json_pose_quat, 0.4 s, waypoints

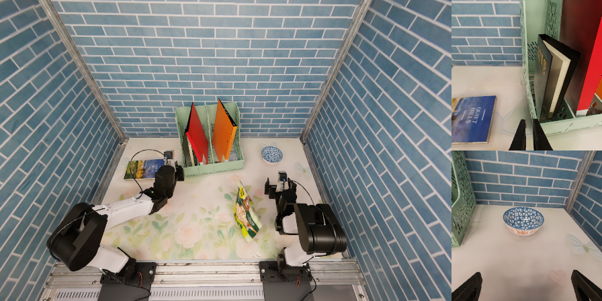R 359 -325 108, 97 -9 -21, -7 -99 11, 91. L 407 160 178, 95 2 -30, 2 -100 2, 9. Camera -119 -56 899, 64 -2 -77, -1 -100 2
{"right": {"position": [0.359, -0.325, 0.108], "rotation": [0.065, 0.779, 0.005, 0.623], "gripper": 0.091}, "left": {"position": [0.407, 0.160, 0.178], "rotation": [0.000, -0.806, -0.015, -0.592], "gripper": 0.009}}

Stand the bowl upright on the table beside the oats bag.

{"left": {"position": [0.378, 0.196, 0.208], "rotation": [-0.024, -0.814, 0.029, -0.580]}}
